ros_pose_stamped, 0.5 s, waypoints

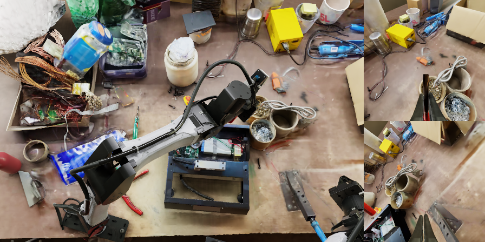R 270 -402 234, 77 1 -64, -39 -79 -48, 0. L 463 -132 216, 75 -46 -47, -54 -84 -3, 5. Camera 19 -42 1019, 35 10 -93, 27 -96 0
right_pose: {position: {x: 0.2700, y: -0.4017, z: 0.2344}, orientation: {x: -0.856, y: 0.293, z: -0.402, w: 0.141}}
right_gripper: {position: 0.0000}
left_pose: {position: {x: 0.4633, y: -0.1322, z: 0.2163}, orientation: {x: 0.822, y: -0.248, z: 0.497, w: 0.129}}
left_gripper: {position: 0.0052}

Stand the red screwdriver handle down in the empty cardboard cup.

right_pose: {position: {x: 0.2700, y: -0.4016, z: 0.2343}, orientation: {x: -0.856, y: 0.293, z: -0.401, w: 0.141}}
left_pose: {position: {x: 0.4733, y: -0.2920, z: 0.2457}, orientation: {x: 0.667, y: -0.338, z: 0.635, w: 0.193}}
left_gripper: {position: 0.0000}
